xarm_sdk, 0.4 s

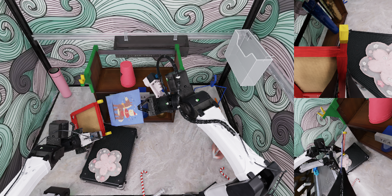R 271 -30 364, 25 82 -51, 60 -54 -59, 2. L 254 196 161, 56 -53 -64, -82 -27 -50, 17. Camera -127 -54 880, 65 0 -76, -1 -100 -1
right.set_servo_cartesian([271.4, -30.1, 363.6, -131.1, -39.0, 12.2])
right.set_gripper_position(15)
left.set_servo_cartesian([254.3, 195.7, 161.5, -141.7, -35.7, -96.6])
left.set_gripper_position(147)

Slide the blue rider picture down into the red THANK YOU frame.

right.set_servo_cartesian([271.3, -30.2, 363.5, -131.1, -38.9, 12.1])
right.set_gripper_position(0)
left.set_servo_cartesian([261.8, 194.8, 171.0, -137.1, -35.8, -99.4])
left.set_gripper_position(0)
